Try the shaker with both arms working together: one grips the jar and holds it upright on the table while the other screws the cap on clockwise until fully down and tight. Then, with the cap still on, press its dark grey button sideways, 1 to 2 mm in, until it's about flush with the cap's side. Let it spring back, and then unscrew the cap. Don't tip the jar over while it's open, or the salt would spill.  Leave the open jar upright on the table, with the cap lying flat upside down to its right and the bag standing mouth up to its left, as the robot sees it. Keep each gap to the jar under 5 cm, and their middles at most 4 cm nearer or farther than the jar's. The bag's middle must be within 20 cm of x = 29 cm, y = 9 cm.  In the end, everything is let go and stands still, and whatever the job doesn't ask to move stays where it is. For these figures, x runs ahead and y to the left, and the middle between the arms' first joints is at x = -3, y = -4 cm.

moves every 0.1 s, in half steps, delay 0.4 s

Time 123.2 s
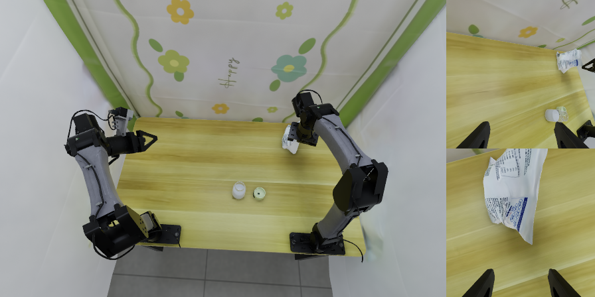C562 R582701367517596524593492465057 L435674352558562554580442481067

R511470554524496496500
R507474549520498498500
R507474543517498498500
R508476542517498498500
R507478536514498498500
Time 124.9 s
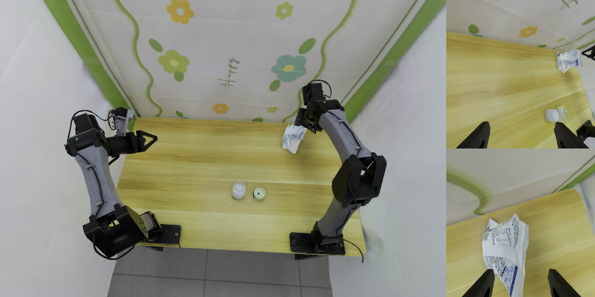C562 R590699385523588542592494462056 L435675352558562554579442481067

R491572495499506502500
R491546495
R492530494
R493520492
R494522488
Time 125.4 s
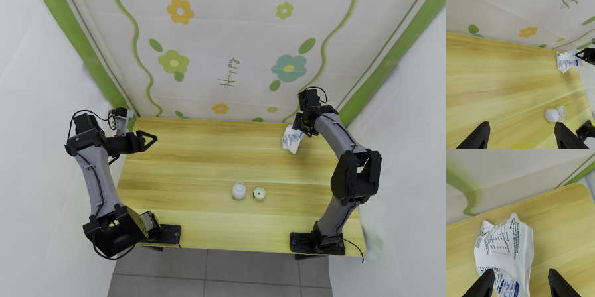C562 R591708385525588541591493460056 L435675352558562554579442481067

R494522485
R494520485
R493510492
R494504495
R492502497
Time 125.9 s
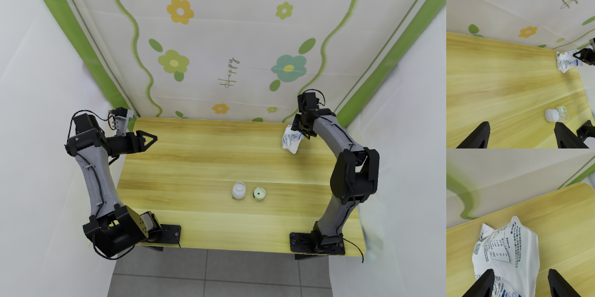C562 R591712386525587542591494458056 L435675352558562554579442481067

R497502498
hold
hold
hold
R501500498498500499460
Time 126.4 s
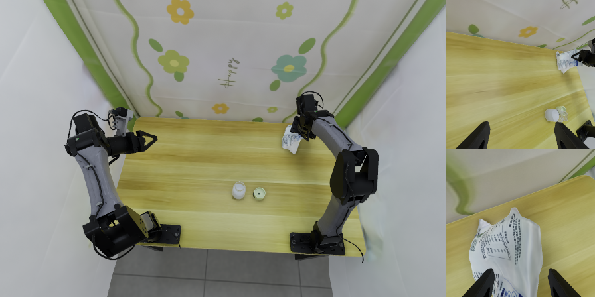C562 R590713385525588541590494457056 L435675352558562554579442481067

R501500498498500499460
R502502497498500499463
R507506488492500497475
R507508485491498498476
R507508485491500498476
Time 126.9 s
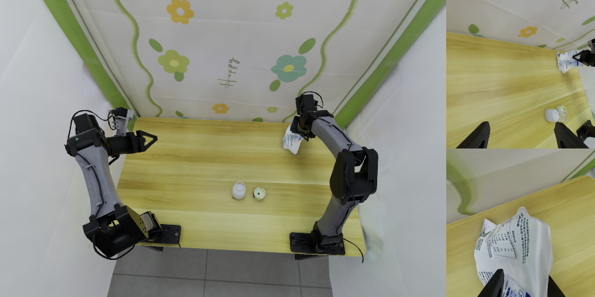C562 R590713386525587543590495457031 L435675352558562554579442481067

R507506488494500498490
R504506488494498498490
R504506488494498498490
R501506488494498498490
R501506488494498498490
R501506488494498498490
R503506490494498498490
R501506488494498498490
R495482471494498498490
R489460453494498498490
R460444431494494501490
R427428415496490505490
R388432425506484512490
R366438443515484520490
R360444464524486524490
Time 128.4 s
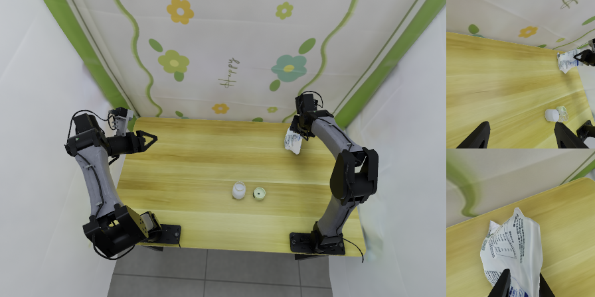C562 R589712384526587541590494457024 L435675352558562554579442481067

R359446473528488529490
R356444476528488532490
R353442476528488535490
R348440477528488539490
R345442474526488541490
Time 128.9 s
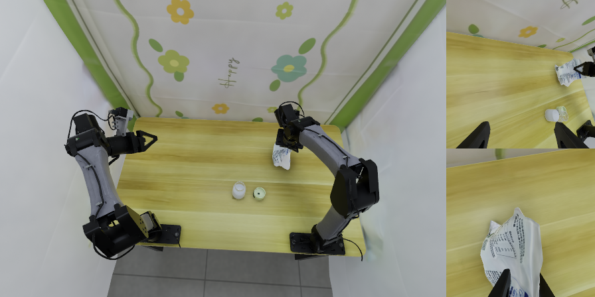C562 R569710367520591535596489472023 L435675352558562554579442481067

R342442478526488541490
R337442481523488541490
R332440487522490540490
R323440498520490539490
R321446494518490535490
